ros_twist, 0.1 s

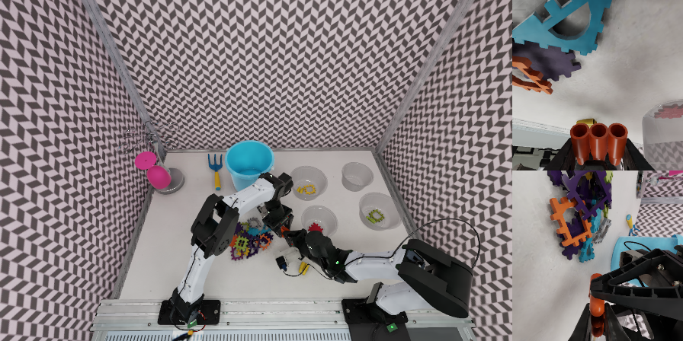R 240 -31 75, 65 59 -48, 35 32 88, 13. L 255 -22 72, -34 -31 -88, 68 -74 0, 43. Camera -103 74 892, 63 1 -78, 0 -100 -1

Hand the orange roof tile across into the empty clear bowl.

right_twist: {linear: {x: -0.002, y: -0.011, z: -0.013}, angular: {x: -0.11, y: 0.01, z: 0.00}}
right_gripper: {position: 0.000}
left_twist: {linear: {x: 0.016, y: 0.028, z: 0.031}, angular: {x: 0.01, y: -0.03, z: -0.10}}
left_gripper: {position: 0.058}
